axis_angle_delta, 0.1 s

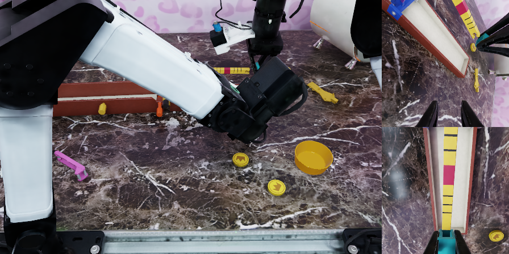R 393 -101 106, -2 5 -100, 100 -2 -2, 16. L 265 -76 96, 79 -24 -56, 35 -58 74, 28. Camera -219 45 540, 70 1 -72, 0 -100 -2

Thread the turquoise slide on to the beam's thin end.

right position: -0.1 0.3 0.2; rotation: -0.81 -0.22 -0.54 1.8; gripper: 0.9
left position: 0.0 0.0 0.0; gripper: 2.8
